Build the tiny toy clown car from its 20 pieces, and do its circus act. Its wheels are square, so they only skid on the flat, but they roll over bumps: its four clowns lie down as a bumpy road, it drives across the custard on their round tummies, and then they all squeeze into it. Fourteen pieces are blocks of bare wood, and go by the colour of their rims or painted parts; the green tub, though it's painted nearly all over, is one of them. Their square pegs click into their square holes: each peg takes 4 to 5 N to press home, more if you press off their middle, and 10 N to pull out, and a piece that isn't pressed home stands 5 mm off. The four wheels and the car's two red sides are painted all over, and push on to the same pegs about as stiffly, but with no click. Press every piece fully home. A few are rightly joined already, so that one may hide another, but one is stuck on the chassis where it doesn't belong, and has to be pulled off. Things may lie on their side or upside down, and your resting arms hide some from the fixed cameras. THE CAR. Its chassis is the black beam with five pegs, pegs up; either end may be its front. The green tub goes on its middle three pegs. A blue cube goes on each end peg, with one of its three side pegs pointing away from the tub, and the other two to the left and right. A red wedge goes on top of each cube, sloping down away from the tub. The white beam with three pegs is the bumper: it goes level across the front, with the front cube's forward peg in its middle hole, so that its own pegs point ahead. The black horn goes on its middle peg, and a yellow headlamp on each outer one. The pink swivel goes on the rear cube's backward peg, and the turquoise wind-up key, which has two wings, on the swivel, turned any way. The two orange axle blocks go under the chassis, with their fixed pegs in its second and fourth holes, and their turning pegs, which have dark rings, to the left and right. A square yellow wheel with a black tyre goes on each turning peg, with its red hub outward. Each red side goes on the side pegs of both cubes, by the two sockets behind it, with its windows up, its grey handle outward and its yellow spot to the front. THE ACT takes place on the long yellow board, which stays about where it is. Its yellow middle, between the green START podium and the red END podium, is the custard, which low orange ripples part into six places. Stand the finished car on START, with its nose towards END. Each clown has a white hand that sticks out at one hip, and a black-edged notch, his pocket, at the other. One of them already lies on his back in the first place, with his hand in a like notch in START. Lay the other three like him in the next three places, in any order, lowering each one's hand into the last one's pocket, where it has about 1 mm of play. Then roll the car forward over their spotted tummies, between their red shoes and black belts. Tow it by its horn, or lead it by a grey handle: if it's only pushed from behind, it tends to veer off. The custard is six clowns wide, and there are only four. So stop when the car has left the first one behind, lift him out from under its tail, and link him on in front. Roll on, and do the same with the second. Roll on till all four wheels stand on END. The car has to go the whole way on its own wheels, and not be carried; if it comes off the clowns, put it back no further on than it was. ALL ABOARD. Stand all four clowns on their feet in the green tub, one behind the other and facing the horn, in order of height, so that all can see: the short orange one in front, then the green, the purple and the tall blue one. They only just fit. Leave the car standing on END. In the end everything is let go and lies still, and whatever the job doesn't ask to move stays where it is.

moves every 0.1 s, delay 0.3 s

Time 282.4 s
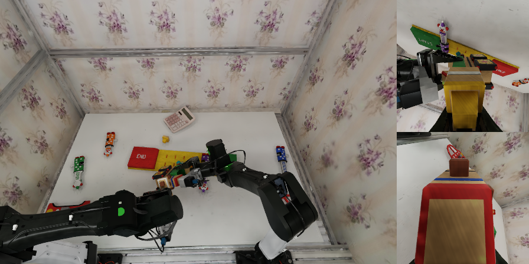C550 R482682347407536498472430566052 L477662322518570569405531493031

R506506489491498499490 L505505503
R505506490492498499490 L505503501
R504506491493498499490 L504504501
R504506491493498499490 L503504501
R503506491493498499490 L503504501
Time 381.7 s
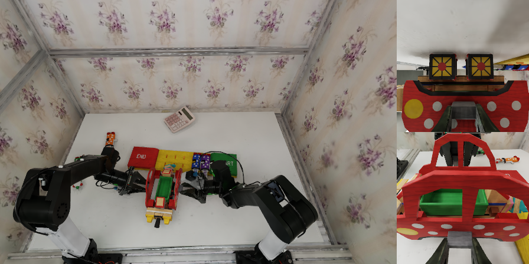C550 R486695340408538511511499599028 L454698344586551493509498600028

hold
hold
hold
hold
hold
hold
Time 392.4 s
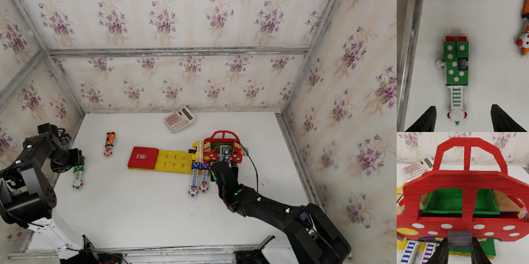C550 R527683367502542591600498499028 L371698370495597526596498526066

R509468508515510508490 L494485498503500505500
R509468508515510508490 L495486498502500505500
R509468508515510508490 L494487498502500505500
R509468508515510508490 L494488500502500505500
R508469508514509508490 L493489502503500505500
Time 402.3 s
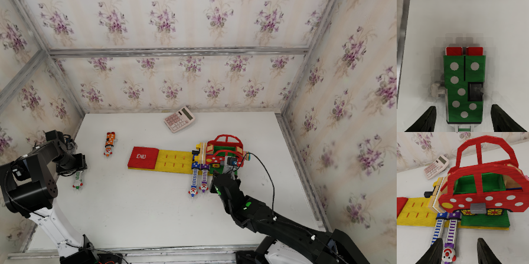C550 R523682353486547587597526502043 L366713374492596526597501526066

R477490489487490525500 L501505504500501500460
R477489489487490526500 L501505504500501500460
R477487489487489526500 L501505504500501500460
R477486489487489526500 L501503504
R477485489488489526500 L501501504
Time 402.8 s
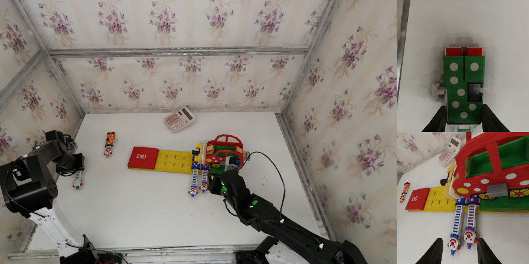C550 R518682350464554576586551505043 L366713374492596526597501526042

R476484488488489526500 L501489504
R475482489489489527500 L501476504
R477484489489489526500 L513468501501501496490
R478487490490489525500 L524462501503501492490
R483492491491491519500 L525465501504501491490
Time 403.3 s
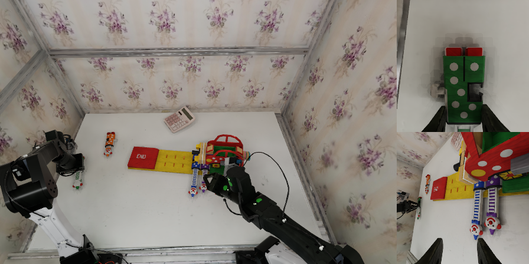C550 R512681346442552562568573502043 L366713374493597525597500526042

R484492491492491518500 L535468502505501488490
R485489491493492518500 L541472502506501485490
R486490492493493518500 L545476500505501483490
R486490492492492518500 L550479497505501481490
R486489493492492518500 L553482494504501480490
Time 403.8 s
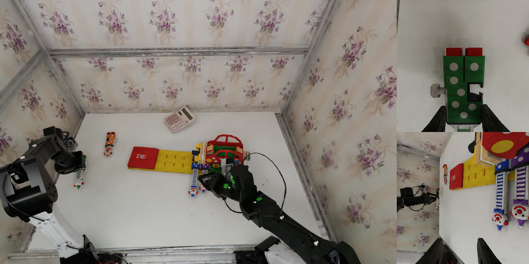C550 R506678344425543550549587498043 L373705371501597523596492527042

R487488493493493518500 L551485493504501480490
R487488492493492518500 L552483495504501480490
R486487491493492519500 L552482496505501479490
R487486492494492518500 L550482496505501480490
R488486492495493517500 L552481496505501479490
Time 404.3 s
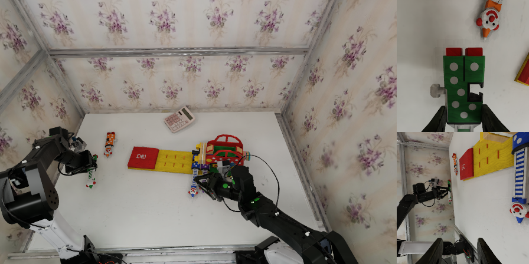C550 R502678341415534540533594491043 L389701368521594525592472527042

R489484493496493516500 L552480496506501479490
R490484494497493514500 L550480497506501479490
R491486494498494512500 L551479498507501479490
R492487494498495511500 L551479500507501479490
R493489494499495509500 L549479501507501479490
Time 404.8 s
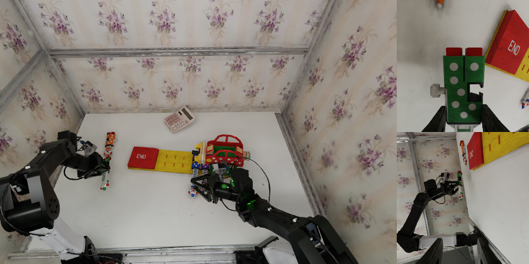C550 R498678340408522532517597483043 L407698364541588526584453528042

R492491495499496507500 L550478501507501478490
R491492496500497506500 L550477501507500478490
R491494497500497504500 L549477500508500479490
R494495499500498503500 L550475501508500478490
R497494500 L550473502508500477490
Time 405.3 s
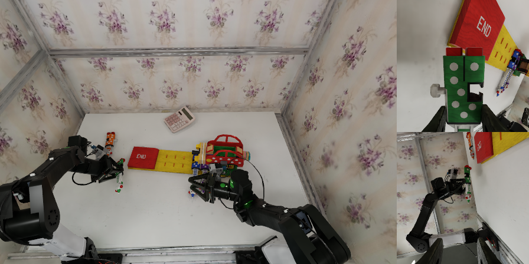C550 R495676339405514529509598480043 L423695360558577527572436527042

R498493501 L547473503508501478490
R498494501 L548473503509501477490
R498494501 L549471502509501477490
R498494501 L547471502509501477490
R499494501 L548467503510501477490
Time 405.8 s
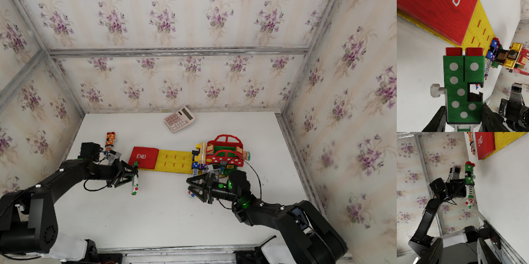C550 R494676338405513527507598479043 L442692356574561529554421528042

R499494500 L548465504511501476490
R499494501 L547465503511502477490
R499494501 L547462503511501476490
R499494501 L547460503512501475490
R499494500 L545463503511501476490
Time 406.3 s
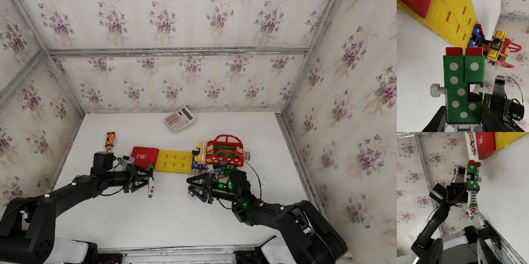C550 R494676338405513527507598479043 L459691352585543530535411528042

R498494500 L540465504511500478490
R499494501 L534464505512498480490
R499494501 L529464505512498482490
R499495501 L519468505512498486490
R499494500 L515471505511498488490
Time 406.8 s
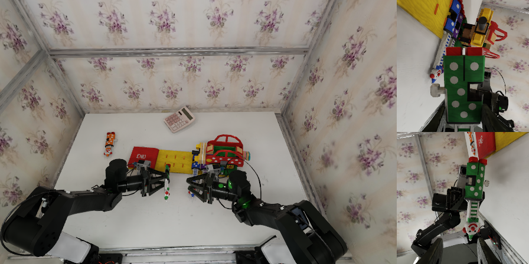C550 R494676338405513527507598479043 L474687349592525530517405527042

R499494501 L514474502510499489490
R499495500 L514478501509500490490
R499495500 L513481499508500491490
R499495500 L511481500508500492490
R499495500 L511481499508500492490
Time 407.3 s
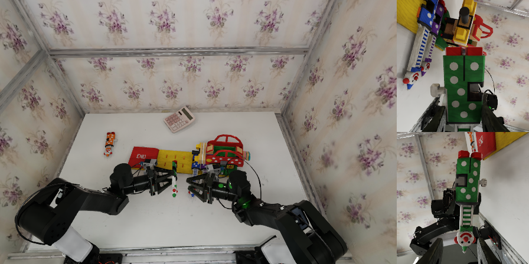C550 R494676338405513527507598479043 L481682350594513532505403524042

R499495501 L512481499508500492490
R499495501 L511482499508500492490
R499496500 L508483500508500493490
R499497500 L505483501508500494490
R499497500 L504483500508500495490
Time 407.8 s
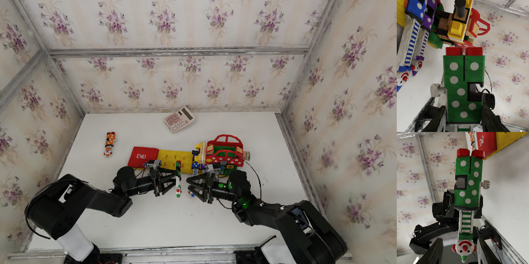C550 R494675338404512527507598480043 L485681349594508533500403524042

R499497500 L504484500508501496490
R499497500 L504485499508501496490
R499497500 L504486499508501496490
R499497500 L503486499508501496490
R499497500 L504486499507501497490
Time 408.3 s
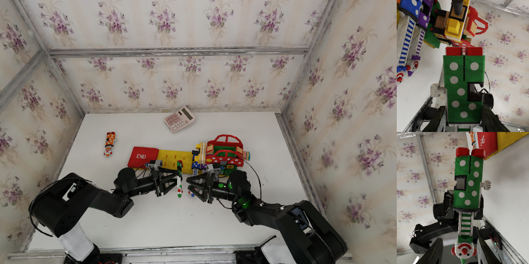C550 R494675338404512527506598480043 L486681349594506533498403523042

R499497500 L504487499507501497490
R499497500 L504487499507501497490
R499497500 L503487499507501497490
R499497500 L504487499507501497490
R499498500 L504487499507501497490
L504487499507501497490
L503487499507501497490
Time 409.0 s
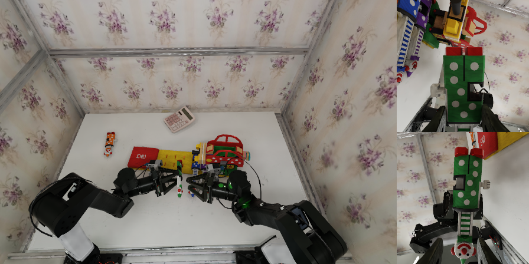C550 R493675338404512527506598480043 L486680349594505533497403522042

L504487499507501497490
L503488499506501497490
L503488499506501497490
L502488500506501497490
L502488500506501497490
L502489500506501497490
L502489500506501497490
L502489500506501497490
L502490500506501498490
L502490500505501498490
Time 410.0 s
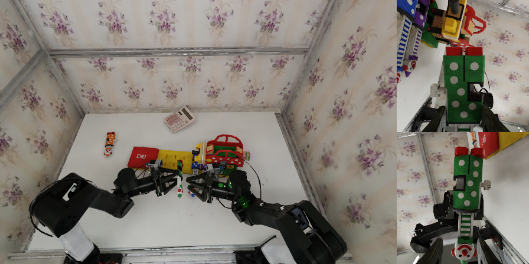C550 R493674338404511527506598480043 L486680349594504533497402522042

L502491500505501498490
R501500503 L502490500505501498490
R502500505501500500500 L502491500505501498490
R502500505 L502490500505501498490
R502502504 L502490500505501498490
R502503504 L502490500505501498490
R502503504 L503491500505501498490
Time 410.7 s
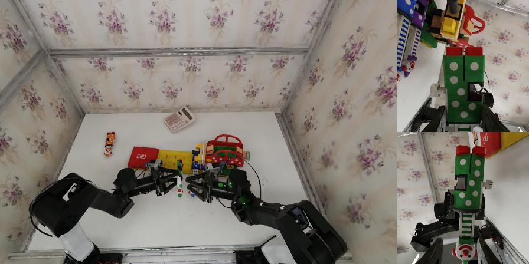C550 R493674338404511526506598481043 L486679349594504533496402521042

R502503504 L503490500505501498490
R503503504 L502490501505500498490
R503504503 L502491501505500498490
R503504504 L502491500505500498490
R503504504 L502491500505501498490
R503504504 L502490500505501498490
R502504503 L502491500505501498490
R502504503 L502491501505500498490
R502503503 L502491501505500498490
R502503503 L502491501505500498490
R502503503 L502491500505501498490
R502503503 L502491500505501498490
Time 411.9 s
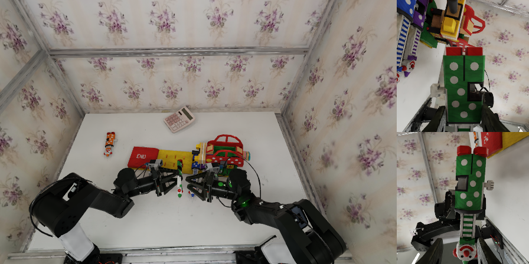C550 R493673339404510525506598481043 L486679349594504533496402521042

R502503503 L502492500505501498490
R502502502 L502493501504500498490
R501502502 L502493501504500499490
R501502501 L502494501503500499490
R501502501 L502495501503501499490
R501502501 L502495500503501499490
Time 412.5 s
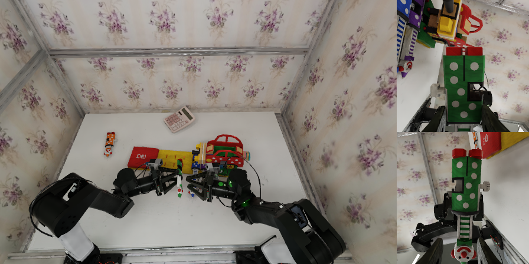C550 R493674339404511526506598481043 L486678349594502533495402520042

R501501501 L502495501503501499490
R501502501 L501495501503500499490
L501495501503500499490
R495504500499501500500 L501495501503500499490
R490505499498500500500 L501495501503500499490
R487506499 L501495501503500499490
R487503500 L502495501503500499490
R489499503 L502496501
R491499505 L501497501
R493499505499502501500 L501498501
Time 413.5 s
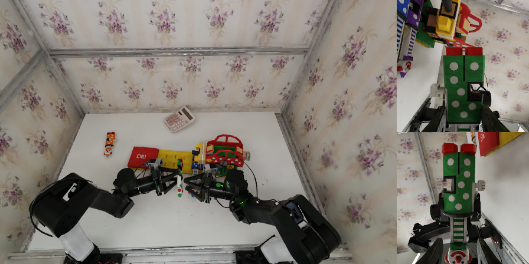C550 R491676338404512524507598479043 L486678349594502533495402519042

R493500505 L501498501
R492501504
R493500503
R496501502
R498500502
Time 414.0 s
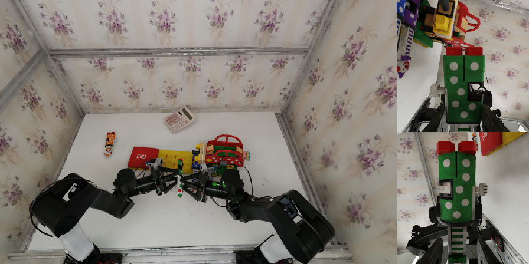C550 R487676339403511524506598480043 L486677349594501533495402518042

R499501501
R499501501
R499501501499502501460
R499501501499502501460
R499503500498502500479
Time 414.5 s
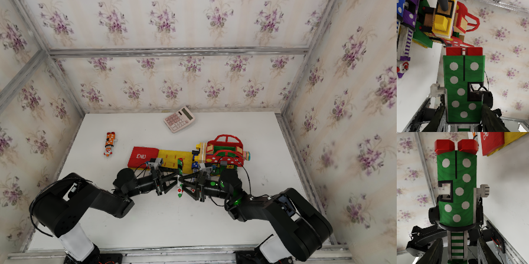C550 R486676340403511524506598480043 L486677349594500533495402517042

R499503500498502500479
R499503500498502500479
R499503500
R499503500
R499503500
R499503500
R499503500
R499503500
R499503500
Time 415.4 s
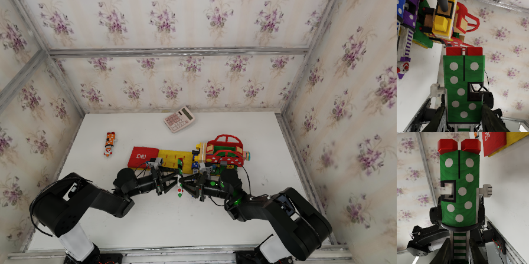C550 R486675340404510524505598480022 L486677349594501533495402517042

R500503500
R500503500
R500503500
R500503500 L501499499500501500521
R500503500 L501499499500501500521
R500503500 L501499499500501500519
L499502500
L499505500
R501500498 L499505500
R501500498 L499505500
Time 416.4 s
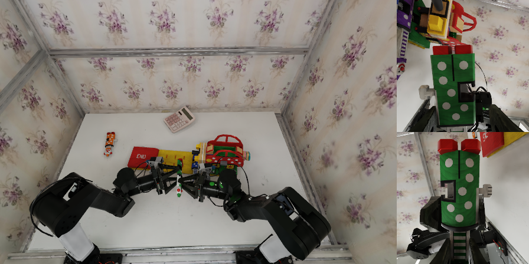C550 R486676340404510526505597478022 L487676349595499533494401515061

L499505500
L499505500
L499505500
L486505497
L473505493498499501500
L461508495498499506500
L456507498499501510500
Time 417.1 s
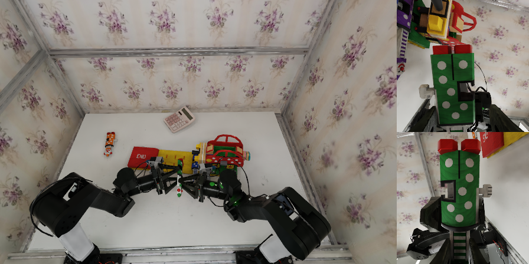C550 R486676340404510526504598478022 L487676349595499532494401515061

L467505499500503511500
R496492507500501497490 L470515501498505516500
R493485514500502494490 L471524505495505520500
R491482516501503494490 L474522506495505519500
R487491526501505490490 L471523507495505520500
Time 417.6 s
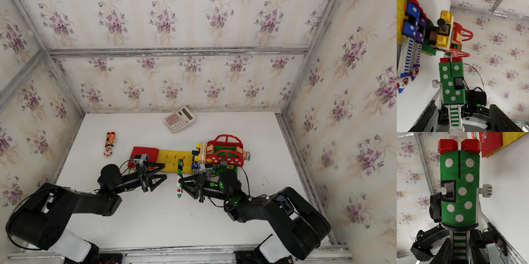C550 R486677340404511526505597477022 L471676352593507536502401513061

R486509533499508484490 L470528504493506522500
R487518531497508483490 L473526502493505519500
R489525532497508480490 L471526501493505520500
R491530532497508477490 L469529500492506521500
R492525527497507480490 L473527499492505518500
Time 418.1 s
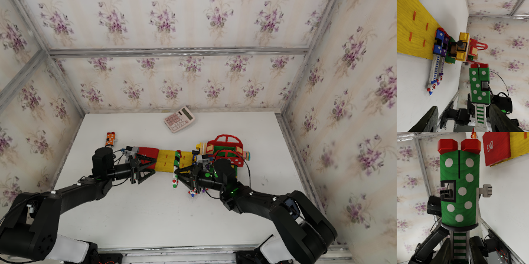C550 R482670348406518530512597479022 L461678360589526537523404513061

R494524525498506479490 L469527500493504519500
R496526523499506477490 L467527499493503521500
R497524520499505480490 L471523500493503518500
R499525519499504478490 L468521503494503520500
R501526518498503476490 L466523503493503521500
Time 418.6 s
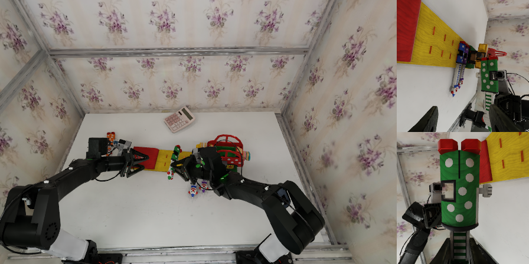C550 R478677358415538537531592476022 L450683367582546534544411513061

R501522515499503479490 L470520501494502518500
R503522513499502478490 L467521502494502520500
R505525511499501475490 L465521503493502521500
R505522510498501478490 L470518503493502518500
R507521509499500477490 L466519504494502519500
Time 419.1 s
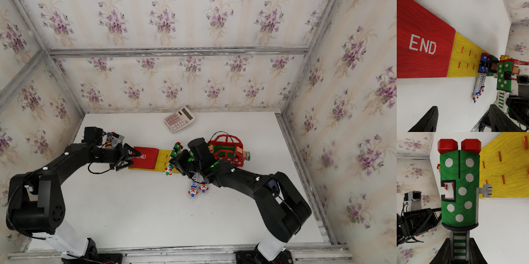C550 R476682365428556541550583474022 L438688373570564533564424513061

R511521506498499475490 L463520503493502521500
R509519505498499478490 L468517502493502518500
R511519504498498477490 L465518504494501519500
R514520502498498475490 L463519504493501521500
R513518502498498478490 L468517502493501518500
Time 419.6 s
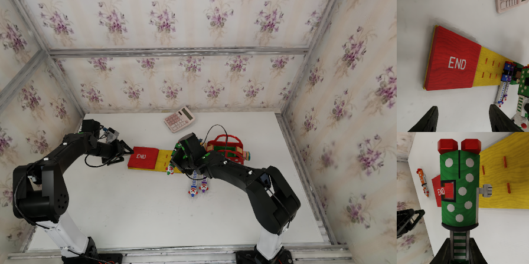C550 R476687369443572540568569475022 L427692381553578532580441512061

R514517501498497477490 L464517504493501519500
R517518500497496475490 L461518504493501521500
R515516500497497478490 L466516503494501518500
R517515499497496476490 L464517504494501519500
R521516496497495474490 L462517505493501521500
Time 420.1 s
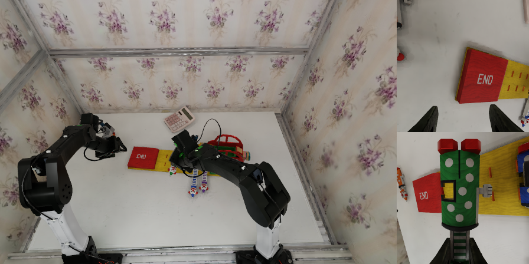C550 R478690370459583539583552477022 L415696387534588532591460512061

R518513497497496477490 L467515504493501518500
R521514496497495475490 L467516503493500517500
R523514495496494473490 L468516500493500516500
R521512495496495477490 L474513497494500513500
R521514494496495478490 L477513497494500511500
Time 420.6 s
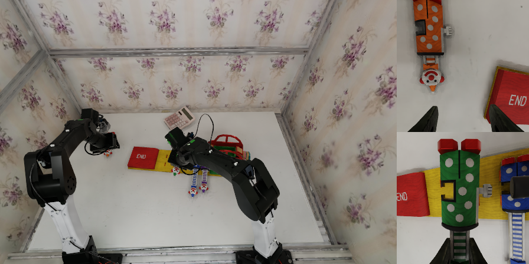C550 R481693371478591536594530483022 L403700395512594532598484511061

R523516493496495477490 L478512498494500511500
R519520495497496481490 L482513499495500508500
R515521496497498485490 L486514496495500506500
R513520496497499489490 L490514494495500504500
R511520497497500491490 L493513494495500503500
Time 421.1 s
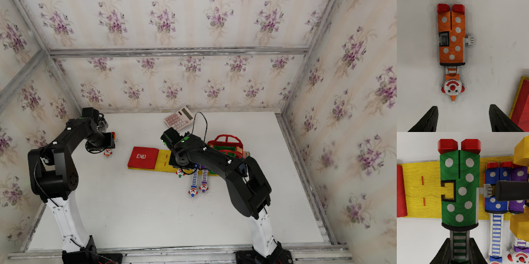C550 R485696370493594533599512489022 L397703398501595531599496510061

R511519496498500492490 L494512493495500502500
R511520496498501492490 L495511493495500501500
R510521496498501493490 L495509493496499501500
R509520497498501493490 L495508493496499501500
R508519498498501494490 L495508493496499501500
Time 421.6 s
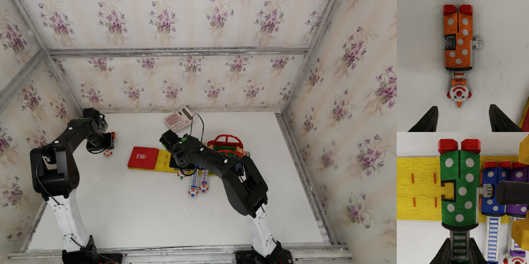C550 R486699370497595532599507491022 L395705399498595530600499510061

R508517497498501493490 L495508492495499501500
R508515497498501493490 L496508491495499501500
R508514497498501494490 L496508491495499501500
R508513497498501494490 L496508491495499501500
R509513497498501494490 L496508491495499500500
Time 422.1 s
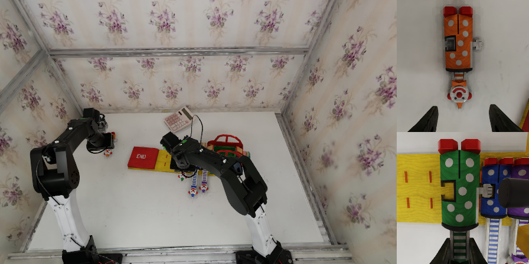C550 R486701370497595532599506491022 L395705399498595530600499510061

R509513496498501493490 L496508491495499500500
R509513496498501493490 L496508492495500500500
R509512496498501493490 L497507492496500500500
R509512496498501493490 L497507492496500500500
R509512496497501494490 L498506492496500500500
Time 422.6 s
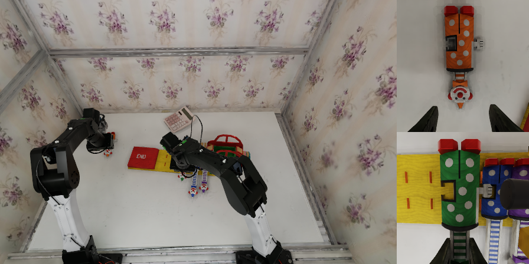C550 R486702370497594533599506491022 L394705399497595530599500510061

R509512496497501494490 L498506492496500500500
R509512496497501494490 L498506492496500500500
R509513496497501494490 L498506492496500500500
R509513496497501494490 L498506492496500500500
R509511496498501494490 L498506492496500500500
R508509496498501494490 L498506493496499500500
R508508496498501494490 L499505495
R508508496498501495490 L500503497
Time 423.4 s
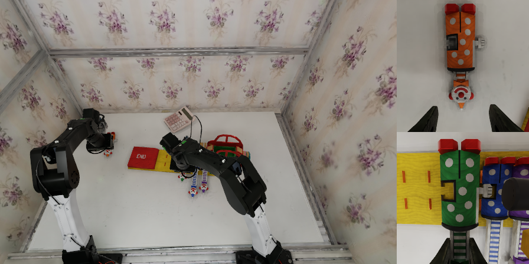C550 R486703370498595532599505491022 L394706398497596529600500510061

R508508496498501495490
R508508496498501495490
R508508496498501495490
R508508496498501495490
R508508496498501495490
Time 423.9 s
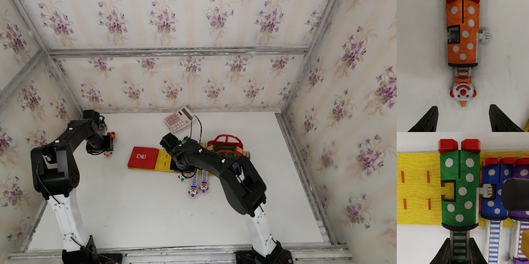C550 R486703370498595532599505491022 L394707397497597526599500510061

R507508496498501495490
R506507496498500496490
R504504497
R502501498
hold
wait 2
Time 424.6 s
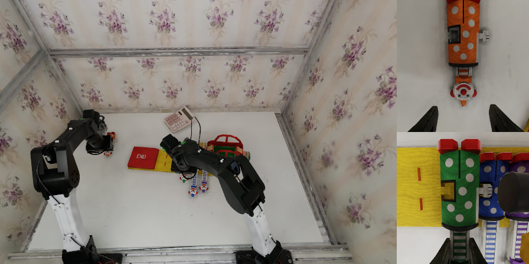C550 R488705370502595531600501490022 L393707397497596526599500510061

hold
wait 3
R500502503502500502490
R500504505504501504490
R499503506504501505490
R496495508505501505490
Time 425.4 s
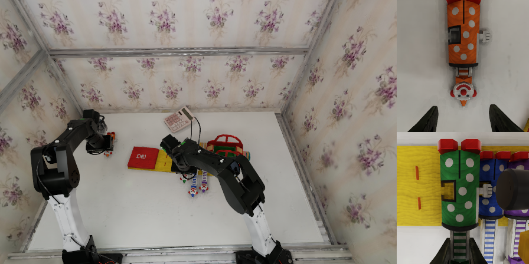C550 R488705369503595531600500490022 L393707397497596526599500511061

R495493507503501506490
R496492505502501505490
R496491504502500505490
R496491504502500505490
R496491504502500505490
